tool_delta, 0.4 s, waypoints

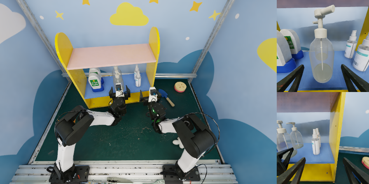R 75 582 483, -18 -11 98, 98 0 18, 92. L -122 594 522, -17 -8 98, 98 1 17, 92. Camera 800, 1 78 63, 100 -2 0

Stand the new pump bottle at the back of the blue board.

R500500500500500500501 L512496478501501499501
